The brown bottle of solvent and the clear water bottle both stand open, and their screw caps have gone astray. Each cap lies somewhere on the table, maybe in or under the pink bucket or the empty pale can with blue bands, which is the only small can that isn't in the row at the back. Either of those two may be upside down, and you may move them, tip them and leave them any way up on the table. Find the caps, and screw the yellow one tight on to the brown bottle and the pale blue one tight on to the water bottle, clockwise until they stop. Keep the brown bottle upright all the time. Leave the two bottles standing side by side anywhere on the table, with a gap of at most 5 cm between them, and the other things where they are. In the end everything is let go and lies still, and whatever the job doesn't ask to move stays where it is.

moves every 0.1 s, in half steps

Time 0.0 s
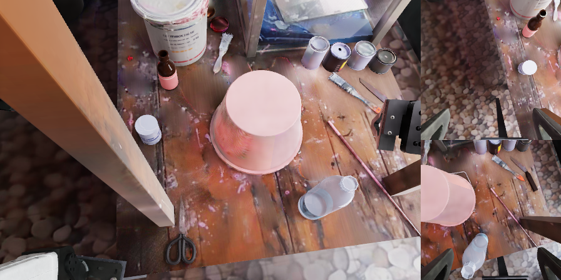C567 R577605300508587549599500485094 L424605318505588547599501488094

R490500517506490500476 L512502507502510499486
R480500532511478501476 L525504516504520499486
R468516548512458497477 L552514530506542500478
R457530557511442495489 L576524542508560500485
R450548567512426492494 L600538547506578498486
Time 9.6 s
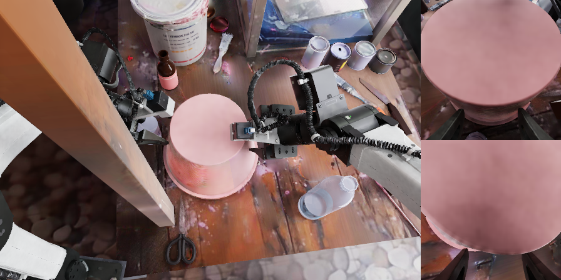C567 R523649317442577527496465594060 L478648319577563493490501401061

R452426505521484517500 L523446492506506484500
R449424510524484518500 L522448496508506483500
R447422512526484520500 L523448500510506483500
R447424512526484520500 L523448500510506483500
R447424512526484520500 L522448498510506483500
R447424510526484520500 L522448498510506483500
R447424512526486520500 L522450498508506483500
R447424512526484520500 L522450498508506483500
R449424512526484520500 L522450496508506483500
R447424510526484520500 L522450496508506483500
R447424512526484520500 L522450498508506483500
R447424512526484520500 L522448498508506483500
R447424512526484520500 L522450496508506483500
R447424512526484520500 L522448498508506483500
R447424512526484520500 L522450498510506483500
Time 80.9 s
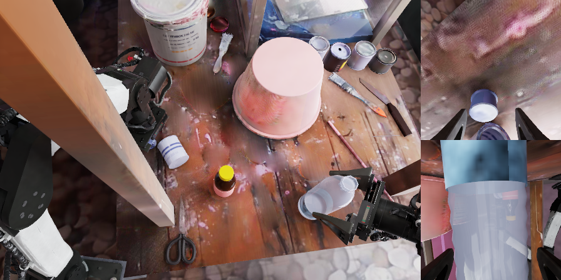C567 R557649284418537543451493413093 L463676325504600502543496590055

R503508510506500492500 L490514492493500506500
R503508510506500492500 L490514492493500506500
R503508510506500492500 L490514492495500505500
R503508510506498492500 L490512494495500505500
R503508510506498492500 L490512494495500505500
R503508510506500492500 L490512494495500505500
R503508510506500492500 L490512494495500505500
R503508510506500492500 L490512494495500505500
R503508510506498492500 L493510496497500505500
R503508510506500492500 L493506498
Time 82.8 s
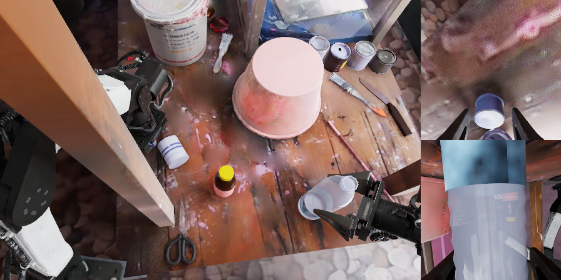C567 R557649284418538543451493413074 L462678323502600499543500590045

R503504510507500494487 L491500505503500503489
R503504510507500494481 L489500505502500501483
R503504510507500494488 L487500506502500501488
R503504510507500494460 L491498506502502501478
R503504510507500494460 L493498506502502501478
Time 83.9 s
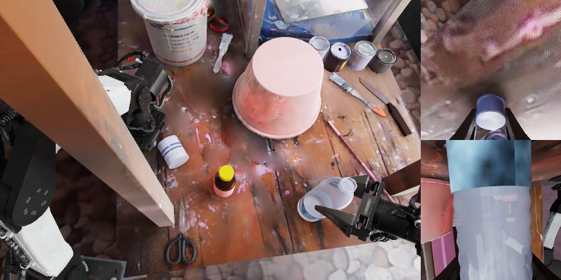C567 R557649283418539542451491413060 L462678323502600499543500590031

R492466500496494493490 L479454475490500509490
R486450508501488487490 L479432475492500508490
R466444520511474478490 L484402488507496502490
R452448528514466474490 L491380498524492496490
R437460534515458471490 L489358489539486490490
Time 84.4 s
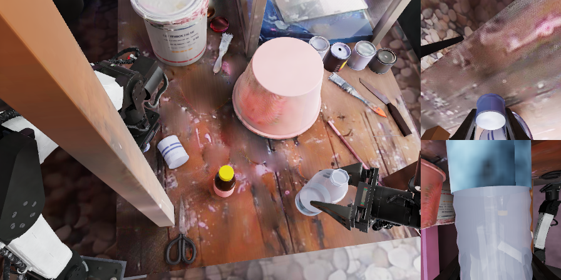C567 R551641285416544533461497408060 L460671318499600494542506590031

R432472539514456469490 L484352479546480487490
R429474542518458468490 L478354465550474484490
R427472543523460469490 L474360457551468482490
R424474548527464470490 L478362458552464478490
R422478554529468471490 L481362462553460473490
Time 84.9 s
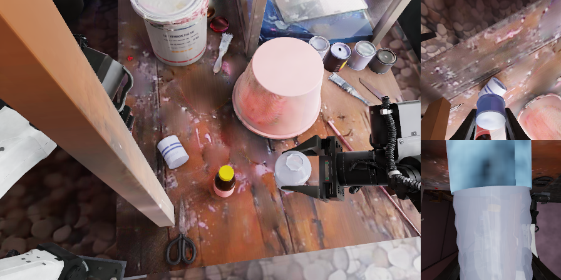C567 R533633291418556511494512401060 L456640311511595530525468592031

R415484567534472472490 L489360466553460467490
R410488580539474475490 L493362467554462461490
R402488591544478480490 L504374478551470457490
R395486603551480482490 L514380492549478458490
R390486607553482488490 L523404515542486464490
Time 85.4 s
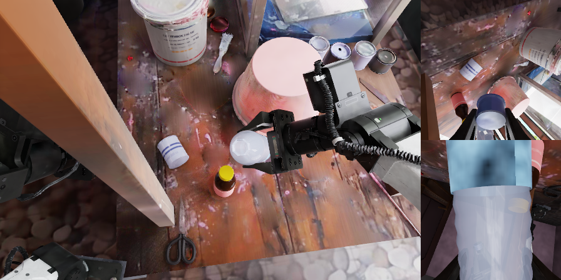C567 R513632302424565506516527405060 L455620302522580556501443582031

R387486610554484492490 L528416536539490469490
R388496605550488495490 L527434545535492476490
R389502601549488497490 L525446545530496481490
R388508599546490500490 L524456543525498485490
R388508599544492502490 L522466544522498488490
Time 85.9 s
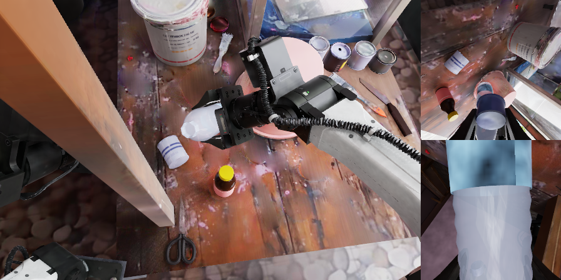C567 R493634315426567510527543414060 L458616306526574562495437577031

R390512600540496504490 L522470544520498488490
R394514599536498505490 L520470544520498488490
R399516602533500506490 L520468544520498488490
R406520604529502507490 L522470542520500488490
R418524595524502506490 L522470542520500488490
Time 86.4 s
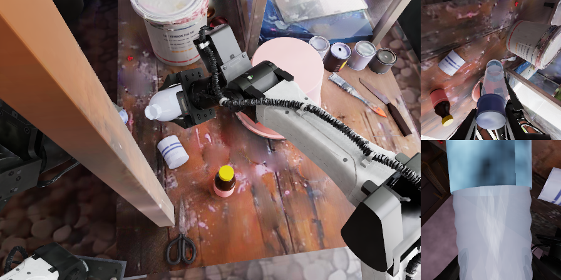C567 R475640330425565515528552420060 L461618310526574562495437577031

R427526584520502505490 L520470542520500488490
R443522563518502504490 L520470544520500488490
R457520547513502501490 L520470544520500488490
R472516528510502499490 L520470544520500488490
R479512522508502500490 L520470544518500489490
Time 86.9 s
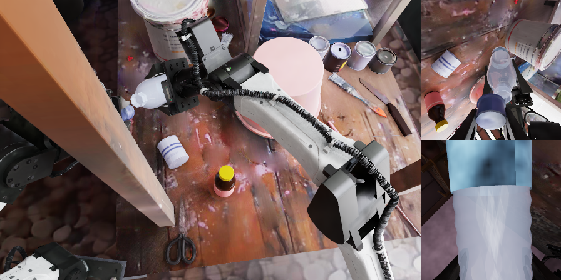C567 R468642338424562518527556422060 L463620314525574562495437577031

R484512517508502500490 L517470541518502489490
R484510517508502500490 L517470539518502489490
R484510517508502500490 L515466533520502488490
R484510517508502500490 L518466528518504489490
R484510517508502500490 L515466525518504489490
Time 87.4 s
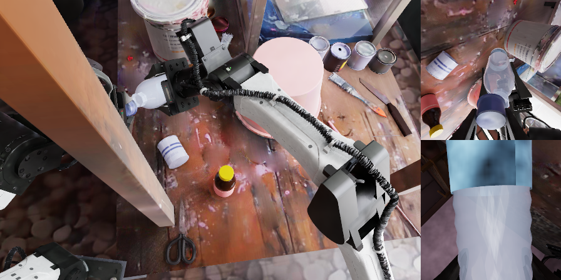C567 R468642338424562518527556422060 L463621316525574562494437577031

R484510517508502500490 L515466523516504489490
R485512514506502500490 L511470518514504492490
R491508511 L507476511511504493490
R495500512505500503490 L507476511511504493490
R495492512507500504490 L509476510511504493490
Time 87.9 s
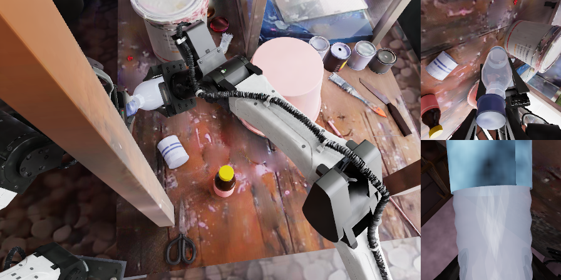C567 R467645338425564519528556422060 L463621317524574562494437577031

R495492512507500504490 L508476512511504493490
R495492512507500504490 L508476512511504493490
R495492512507500504490 L509476510511504493490
R495492512507500504490 L509476510511504493490
R496492509505500503490 L509476510511504493490
R498496507 L509476510511504493490
R500498506 L509476510511504493490
